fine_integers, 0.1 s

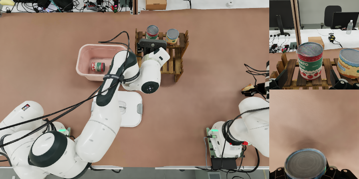R 272 -733 36, 25 15 -96, -49 87 1, 66. L 460 -79 325, 91 -9 -39, -10 -100 0, 88. Camera -78 6 1063, 33 1 -94, 0 -100 -1
27181,-73303,3576,-7219,27572,1206,6622,45987,-7863,32453,25757,-1293,16995,8825

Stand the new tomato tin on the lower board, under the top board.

27582,-67878,10068,-8512,28877,556,2608,42506,-1388,31316,27736,-2894,12672,8835
